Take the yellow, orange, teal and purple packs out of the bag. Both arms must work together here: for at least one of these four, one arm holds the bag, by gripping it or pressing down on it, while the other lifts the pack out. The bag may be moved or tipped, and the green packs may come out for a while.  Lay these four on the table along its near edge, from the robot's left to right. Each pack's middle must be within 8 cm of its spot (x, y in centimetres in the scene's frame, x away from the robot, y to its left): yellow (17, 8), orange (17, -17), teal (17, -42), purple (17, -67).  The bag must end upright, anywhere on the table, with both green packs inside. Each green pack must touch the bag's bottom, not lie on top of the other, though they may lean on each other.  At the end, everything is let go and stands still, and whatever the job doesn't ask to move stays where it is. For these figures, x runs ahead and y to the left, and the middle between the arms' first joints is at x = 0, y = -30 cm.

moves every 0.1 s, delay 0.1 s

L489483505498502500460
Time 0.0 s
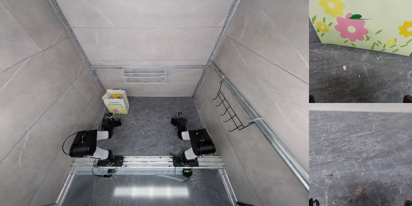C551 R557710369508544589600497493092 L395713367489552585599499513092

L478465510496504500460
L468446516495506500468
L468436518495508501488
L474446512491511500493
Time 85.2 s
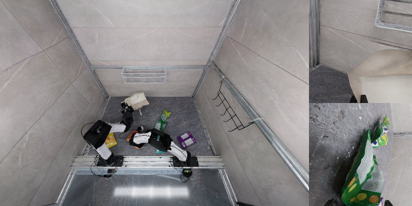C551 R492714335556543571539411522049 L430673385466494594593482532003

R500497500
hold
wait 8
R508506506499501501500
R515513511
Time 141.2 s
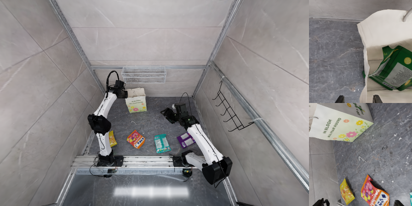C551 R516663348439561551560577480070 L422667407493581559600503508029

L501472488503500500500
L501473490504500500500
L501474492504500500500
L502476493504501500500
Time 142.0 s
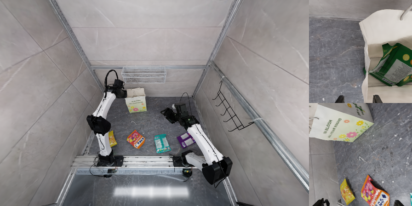C551 R516663348439561552560577480070 L422663404493580559600503508029

L502492499
L501501501
L500506502
L500507502
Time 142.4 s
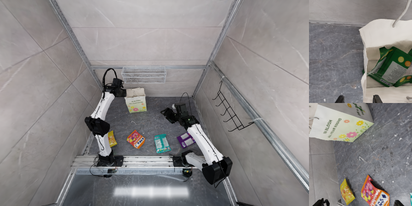C551 R516663348439560552560577480070 L422658403493578562600503508029

L500507502
L500507502
L500507501
L500506501
L500507501
L500506501
L501506501
L500506501
L501506501
L500506501
L500505501
L501502501
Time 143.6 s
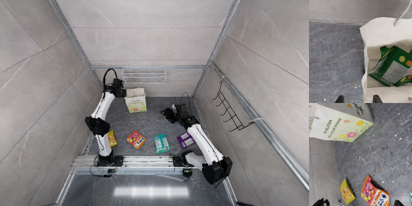C551 R516663348439560552560577480070 L422659403492579561600503508029

hold
L500498501
L500498501
L500498501
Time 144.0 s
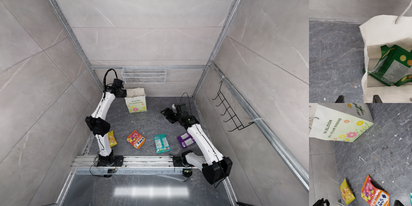C551 R516663348439560552560577480070 L422660404492579561600503508029

L500498501
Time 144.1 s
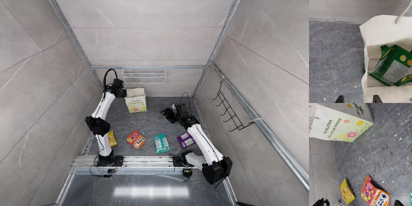C551 R516663348439560552560577480070 L422660404492579561600503508029

done
